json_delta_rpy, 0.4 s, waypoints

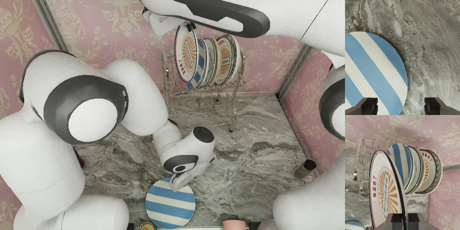R 474 12 572, 21 -40 -89, 20 -88 44, 6. L 204 5 76, -10 11 -99, 64 -76 -15, 50. Camera -122 68 871, 64 0 -77, 0 -100 -1

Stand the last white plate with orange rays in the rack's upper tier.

{"right": {"position": {"x": 53.1, "y": -8.4, "z": -33.1}, "rotation": {"roll": -0.7, "pitch": -2.2, "yaw": -4.8}, "grip": 0.00}, "left": {"rotation": {"roll": -0.2, "pitch": -0.2, "yaw": -0.5}, "grip": 0.66}}
